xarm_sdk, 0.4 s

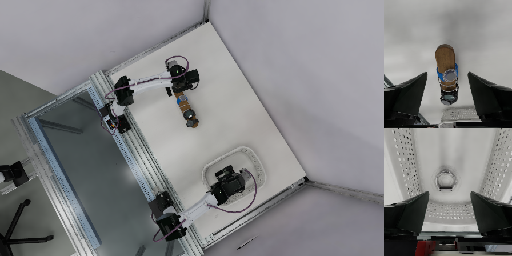R 356 -312 115, 47 0 -88, 1 -100 0, 85. L 379 235 134, 4 26 -97, 99 -15 0, 84. Camera 246 -106 1397, 7 10 -99, 86 -51 1
right.set_servo_cartesian([356.5, -311.9, 115.0, 179.8, -28.1, 0.7])
right.set_gripper_position(848)
left.set_servo_cartesian([379.5, 234.7, 134.0, -179.9, -15.0, 81.5])
left.set_gripper_position(844)

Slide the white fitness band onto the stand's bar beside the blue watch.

right.set_servo_cartesian([355.7, -303.5, 73.0, 180.1, -28.6, 0.6])
right.set_gripper_position(850)
left.set_servo_cartesian([379.6, 235.0, 134.1, -179.9, -15.0, 81.5])
left.set_gripper_position(850)
